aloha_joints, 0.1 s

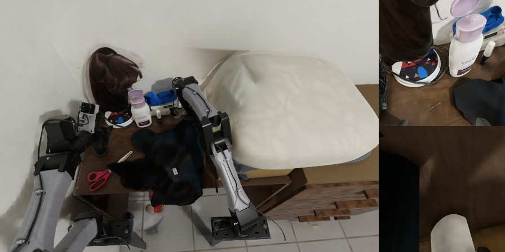R joints 22 151 144 -88 19 -53, 464 -122 45, 2 -34 -94, 97 -24 11, 54. L joints 7 55 45 -24 19 12, 319 240 229, 82 -21 -53, -26 -97 -1, 56. Camera -95 -48 849, 55 -3 -83, -4 -100 1
[0.127, 0.959, 0.792, -0.416, 0.337, 0.212, 0.61, 0.381, 2.643, 2.515, -1.544, 0.338, -0.917, 0.59]

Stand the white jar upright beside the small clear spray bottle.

[0.127, 0.959, 0.792, -0.416, 0.337, 0.212, 0.61, 0.369, 2.677, 2.527, -1.556, 0.386, -0.921, 0.60]
